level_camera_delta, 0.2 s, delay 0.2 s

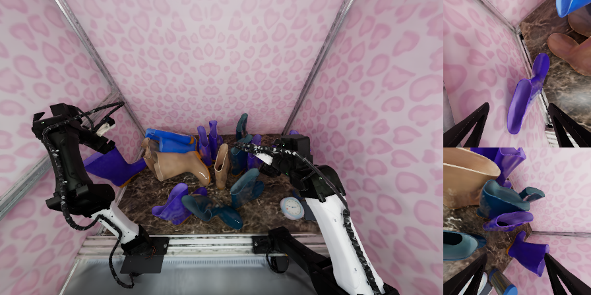R 187 451 329, -11 63 77, 44 -66 61, 93. L -578 474 425, -27 84 46, 84 44 -32, 93. Camera 799, -1 77 64, 100 1 0

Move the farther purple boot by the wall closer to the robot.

R485507488491477483500 L488512503493508501500
